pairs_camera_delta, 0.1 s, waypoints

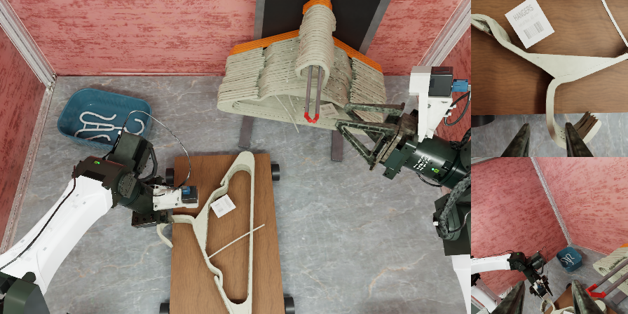R 164 -56 529, -86 -46 21, 45 -51 74, 50. L -148 124 826, 41 40 82, 3 89 -45, 37. Camera 913, 1 -45 -89

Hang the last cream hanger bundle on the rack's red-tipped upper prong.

R: position x=+0 y=+0 z=-1 rotation rx=+0.0 ry=+0.0 rz=+0.1 grip=-1 | L: position x=+13 y=+10 z=+24 rotation rx=-0.5 ry=-0.5 rz=+0.4 grip=+1
